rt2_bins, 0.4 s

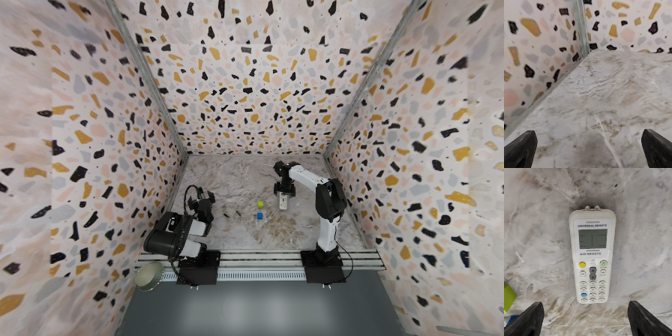R 327 -150 80, -4 -2 -100, -19 -98 3, 77. L 313 351 117, 86 46 -21, 44 -89 -13, 94. Camera -139 49 877, 66 -1 -75, -1 -100 0

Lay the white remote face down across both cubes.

0 129 126 129 128 128 127 44 128 128 128 128 128 128 0
